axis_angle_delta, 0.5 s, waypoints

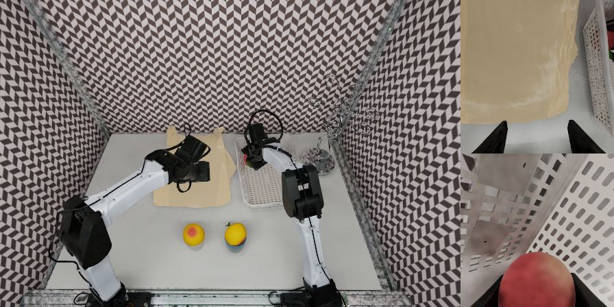R 555 -139 43, 47 15 -87, -68 -57 -46, 64. L 387 68 166, 49 -15 -86, 0 -99 17, 63. Camera -109 -55 892, 63 1 -78, 0 -100 -1

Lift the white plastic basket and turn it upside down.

right position: -7.9 -3.7 11.4; rotation: -0.55 -0.25 -0.79 0.9; gripper: 5.7
left position: 3.6 -12.8 -2.3; rotation: -0.79 -0.21 0.58 10.7; gripper: 5.7
